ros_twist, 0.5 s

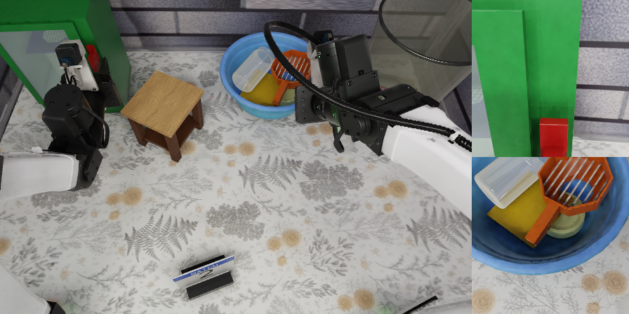R 416 -154 203, 70 11 -70, 16 -99 0, 0. L 499 279 201, 99 12 -1, 12 -99 0, 42. Camera -3 -2 709, 49 -2 -87, 0 -100 2

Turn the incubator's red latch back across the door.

right_twist: {linear: {x: 0.000, y: 0.000, z: 0.000}, angular: {x: 0.00, y: 0.00, z: 0.00}}
right_gripper: {position: 0.000}
left_twist: {linear: {x: 0.000, y: 0.000, z: 0.001}, angular: {x: 0.00, y: 0.01, z: -0.02}}
left_gripper: {position: 0.000}
